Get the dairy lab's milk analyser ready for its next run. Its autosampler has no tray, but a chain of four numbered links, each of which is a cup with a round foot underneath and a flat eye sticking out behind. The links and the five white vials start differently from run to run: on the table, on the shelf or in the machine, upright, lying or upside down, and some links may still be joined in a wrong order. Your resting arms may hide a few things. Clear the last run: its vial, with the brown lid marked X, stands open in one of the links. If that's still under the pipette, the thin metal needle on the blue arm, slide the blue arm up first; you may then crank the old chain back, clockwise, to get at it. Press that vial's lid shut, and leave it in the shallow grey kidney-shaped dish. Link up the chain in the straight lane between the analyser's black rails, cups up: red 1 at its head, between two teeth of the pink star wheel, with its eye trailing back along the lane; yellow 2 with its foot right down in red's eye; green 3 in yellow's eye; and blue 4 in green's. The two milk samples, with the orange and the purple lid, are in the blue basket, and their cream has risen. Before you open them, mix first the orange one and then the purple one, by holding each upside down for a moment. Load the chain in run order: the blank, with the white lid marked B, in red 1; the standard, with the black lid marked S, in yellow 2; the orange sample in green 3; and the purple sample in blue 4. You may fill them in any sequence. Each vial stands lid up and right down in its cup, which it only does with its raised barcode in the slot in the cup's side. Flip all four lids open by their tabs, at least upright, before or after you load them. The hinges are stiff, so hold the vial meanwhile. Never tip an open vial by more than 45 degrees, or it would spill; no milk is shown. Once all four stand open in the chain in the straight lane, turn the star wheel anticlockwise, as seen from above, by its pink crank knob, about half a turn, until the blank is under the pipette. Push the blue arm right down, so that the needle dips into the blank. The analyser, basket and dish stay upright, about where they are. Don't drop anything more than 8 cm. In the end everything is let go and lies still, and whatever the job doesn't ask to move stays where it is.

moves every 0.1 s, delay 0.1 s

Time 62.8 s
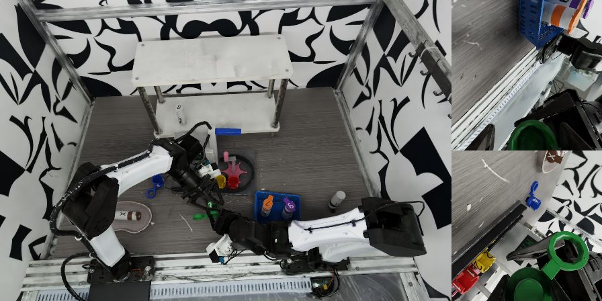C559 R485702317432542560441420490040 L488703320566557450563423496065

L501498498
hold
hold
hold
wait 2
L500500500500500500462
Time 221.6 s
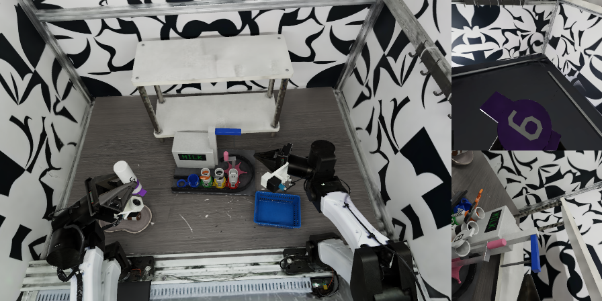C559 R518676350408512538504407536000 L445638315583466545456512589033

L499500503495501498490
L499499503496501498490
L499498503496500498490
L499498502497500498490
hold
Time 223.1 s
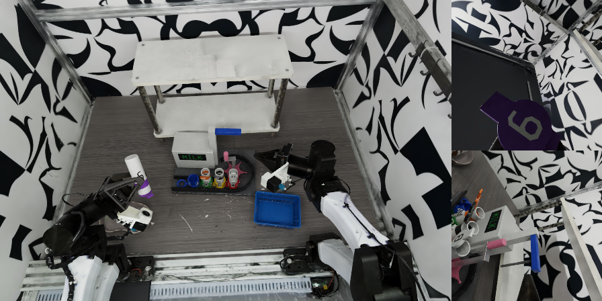C559 R517676350408511538503407536000 L450642318585468541488565575033

R481483482521484500500 L520542519435513487490
R466481471528474501500 L522542513437513491490
R455485467528469501500 L522543508438512496490
R453487467526470502500 L523544505438512499490
R461486477521478503500 L522542501439511501490
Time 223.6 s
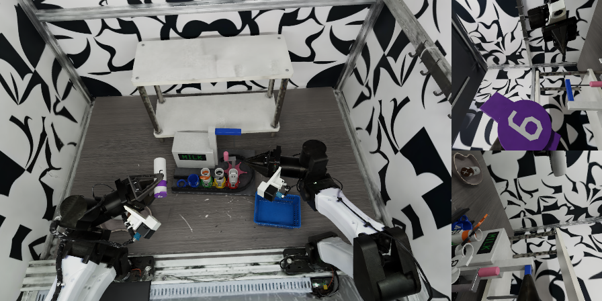C559 R508675342401506516497402519000 L458656322590489541509599507033

R467482486518486503500 L522540496440511503490
R476481495514493503500 L521536494441510504490
R480483499511497503500 L520531492442510505490
R483487503508500502500 L519525492442509505490
R483489505506502502500 L519521492442508505490
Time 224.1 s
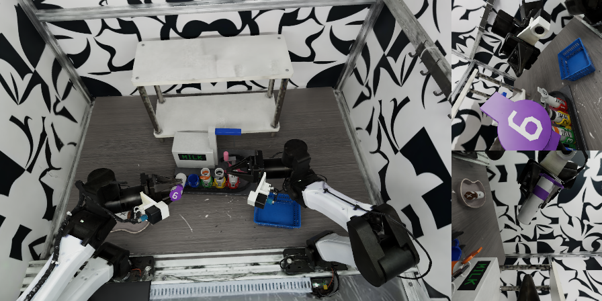C559 R496673336400503497497400506000 L467670323594521527502577436033

R483489505506502502500 L521515496443508504490
R483489506505503502500 L522511499444507503490
R483489505505502502500 L521507507451505502490
R482488504505501502500 L520505512458504500490
R487488504505501502500 L514497505474504497490
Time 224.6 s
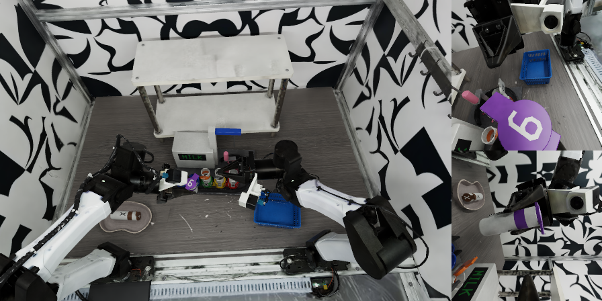C559 R490674335400504496496400506000 L474680328591542504496516401033

R492489504504501502500 L509492499486504494490
R496489505504502503500 L504488493494505493490
R497489504504502503500 L504487493497505493490
R497489504504501502500 L504487494498505493490
R497490503503501502500 L504487495499505493490
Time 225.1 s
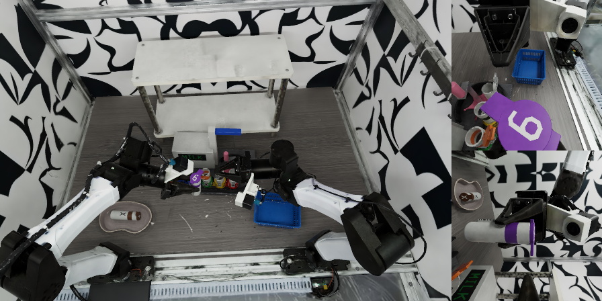C559 R489673335400503497497400504000 L476682330590543497497499400033

R497491502503501502500 L504488496499504493490
R498494502 L503491497500504495490
R499497501 L502494498500503496490
R500498501 L501497500
L501500500
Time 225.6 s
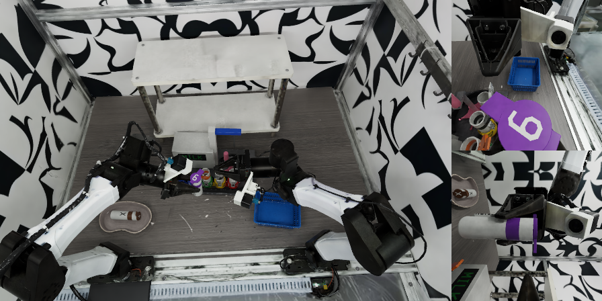C559 R488671336400502498498400501000 L477679328592538493493498400033

hold
hold
L499502501
L499502500
L499502500
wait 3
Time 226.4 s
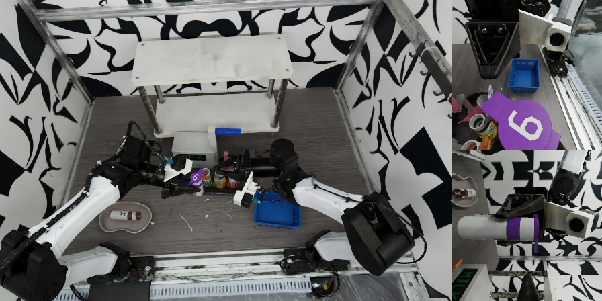C559 R488671336400501498498400502000 L478679329593537492492498400033

hold
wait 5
R489502499499500499500
R478503497498499498500
R471505497497500497500
R472507499497501496500
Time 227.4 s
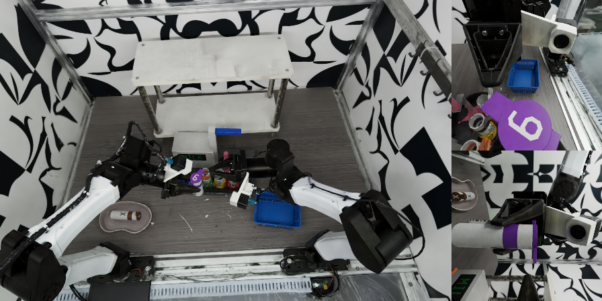C559 R484671334400502495498400502000 L477679328593537492492498400033

R479508502497503496500
R488507504498503497500
R496506504499503498500
R499498502
R499492500
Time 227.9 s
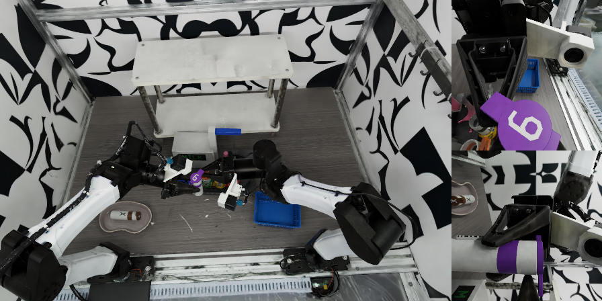C559 R477672334400504496496400504000 L477679329592537492492498400033

R498485499
R498478497
R499478496503501502500
R500480496504500503500 L501502499
R500482496505500504500 L501504499
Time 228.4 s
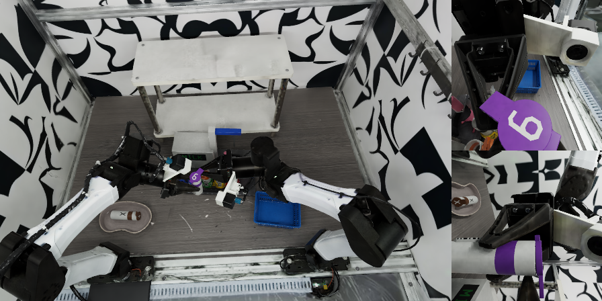C559 R476671334400508497492401508000 L477678329593537493493500400033

R500483497505500504500 L501504500
R500483497505500504500 L500504500
R500483496505499504500 L500503500
R500483497505499504500 L500503500
R500485497504499503500 L500503500
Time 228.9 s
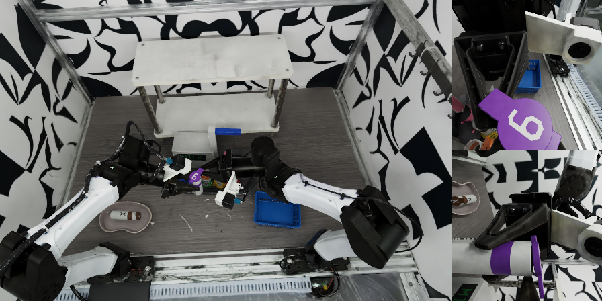C559 R476669334400507498493401508000 L477678329593537493493500400033

R500490498503499502500 L500502500
R500493498503499502500 L500502500
R500494499 L499502501
R500497499 L499502500
R500497499
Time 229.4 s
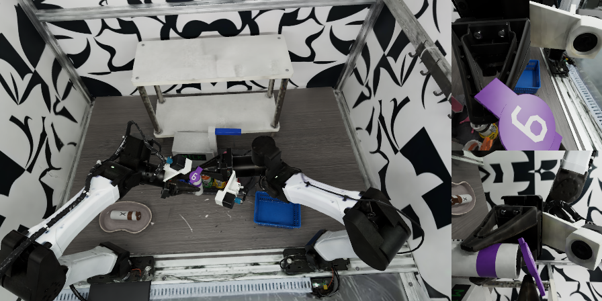C559 R476667334400506498494400506000 L477678329593537492492499400033

R500497499
R500497499
hold
hold
hold
R499500493499498499500
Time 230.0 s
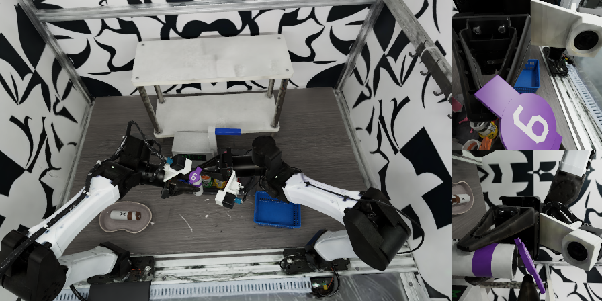C559 R476666334400505497495400504000 L477679329593537492492498400032

R497500486498496499500
R493499481497495498500
R491502479495495496500
R489505478494495494500 L501498502
R488509477493496493500 L501497502
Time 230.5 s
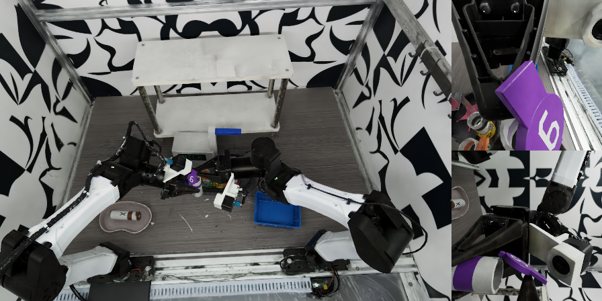C559 R474663330400503494497400502000 L477679328592537492492497400032

R487518479492497491500 L501497502
R487528481490498489500 L501497502
R487535484489499487500 L501496502
R486539484489500486500 L501495501
R490539491489501487500 L502494500
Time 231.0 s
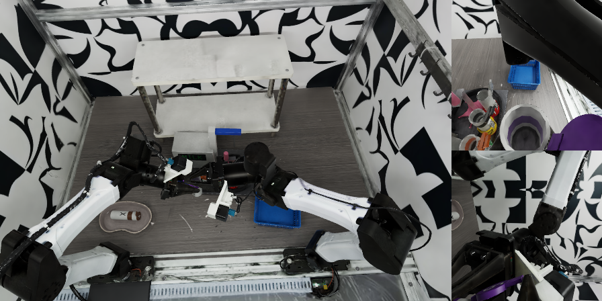C559 R470659322401502490498400500000 L477680329592539493494497400032

R496539502489504487500 L502493499501501497490
R499540508489505487500 L502493499502501497490
R499540508489505487500 L502494499502501497490
R504535520490507487500 L501494498501501498490
R508531532490510488500 L501495498
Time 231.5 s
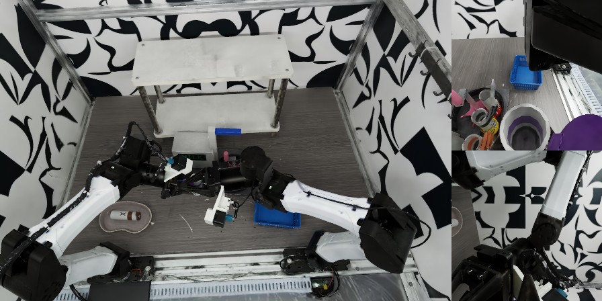C559 R468658317401502487498400500000 L477680330592539494495498400032

R518523535491510490500 L501495498
R526516532493509493500 L500496498
R533507519495505495500 L500496497
R538501511497503498500 L500498498
R527508503496500497500
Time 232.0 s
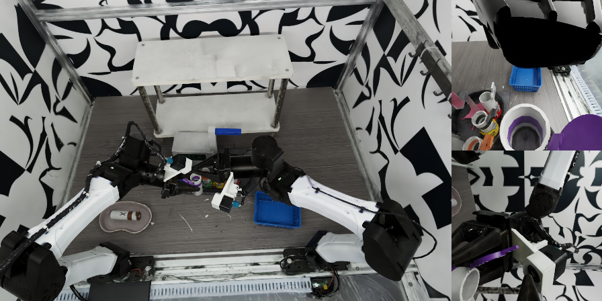C559 R476654328400501498499400500000 L477679329592538494494499400032

R514521500493498494500
R502532501490498492500
R500534503489499491500
R500534505489500491500
R500534506489501491500
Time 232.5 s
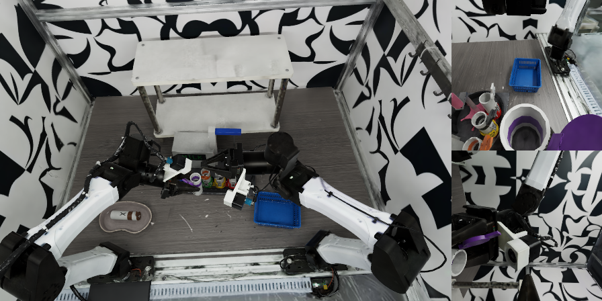C559 R481650328400498496502400496000 L477679329593537494494499400032

R499530505491501492500
R500521504493501494500
R501510503497501497500
R501502502
hold
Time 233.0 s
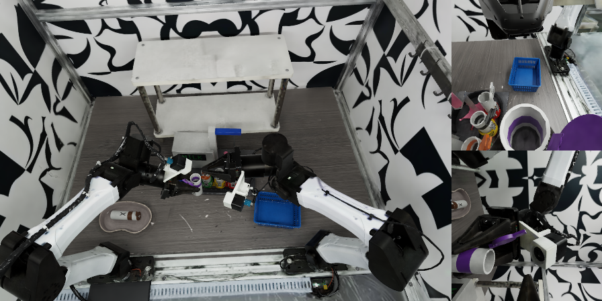C559 R481658329400505497494400505000 L477679329592538493494498400032

hold
hold
hold
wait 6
R503509509481509495540 L481499526503483500490
R506519518462517489540 L462498552506466500490
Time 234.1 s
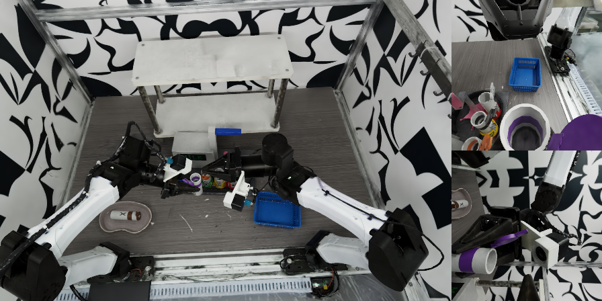C559 R482658329400506497494400506007 L477679329592538494494498400032

R511527524448524486530 L455505570507453500490
R515528526443529485505 L459513575507449500490
R517526525445531486500 L484528561502459499490
R518525523447532487500 L501537549499467498490
R519525521450534488500 L507534533500478497490
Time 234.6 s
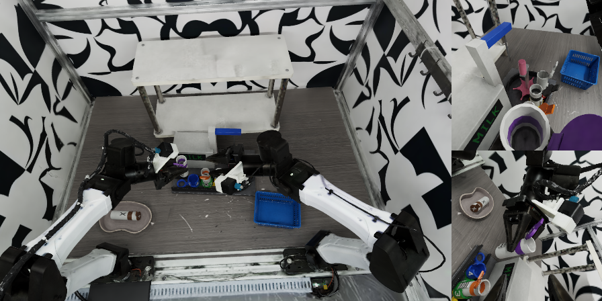C559 R485667337405527516487421560044 L465686349584540538540504408032

R521526521451535489500 L504527522501485497490
R521528521453537489500 L498515518505489497490
R522529520454538489500 L498510514506492497490
R523527519458540489500 L499512509505494497490
R523526518460541489500 L500515505504496497490
